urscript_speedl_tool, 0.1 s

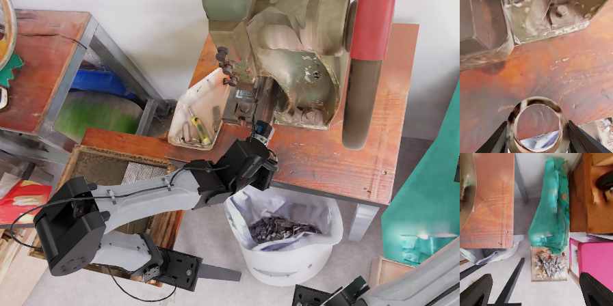R 256 550 172, 14 89 44, 96 -1 -28, 92. L -126 808 298, 30 81 51, 87 -1 -50, 56. Camera 870, -24 90 36, 97 25 0

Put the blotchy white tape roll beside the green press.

speedl(in_tool([0.000, 0.000, 0.000, 0.00, 0.00, 0.00]), a=5) # right
rq_move(0) # right
speedl(in_tool([-0.029, 0.054, 0.072, 0.10, -0.03, 0.03]), a=5) # left
rq_move(211) # left
